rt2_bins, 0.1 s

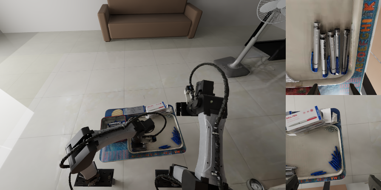R 275 -274 312, 48 0 -88, 1 -100 0, 93. L 174 -11 71, -2 4 -100, -100 -6 2, 42. Camera -53 -47 824, 64 0 -76, 1 -100 1

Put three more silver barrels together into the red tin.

0 128 128 128 128 128 128 0 128 127 125 128 128 128 153
